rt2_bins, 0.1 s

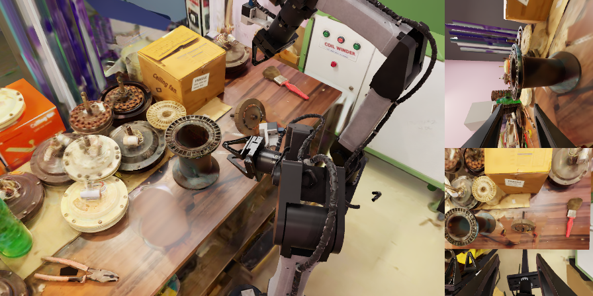R 296 -284 284, 41 0 -91, -22 -97 -10, 56. L 267 -54 161, 98 -1 -21, -21 -10 -97, 47. Camera -11 487 879, 31 -57 -76, -87 -48 0

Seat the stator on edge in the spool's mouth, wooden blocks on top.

0 131 127 122 133 132 116 103 128 136 132 118 135 135 128
